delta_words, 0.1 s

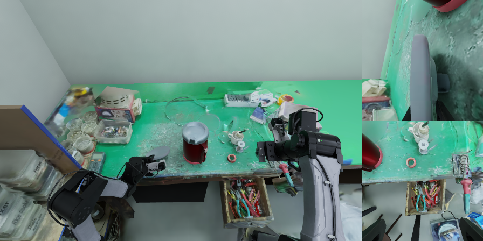R 325 563 345, 0 89 46, 100 0 -1, 92. L -163 811 469, 37 43 82, 24 81 -53, 25. Camera 872, -1 74 68, 100 2 0

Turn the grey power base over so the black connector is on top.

L up 38 away 1 tipaway 1 ccw 1 tipright 1 close 25
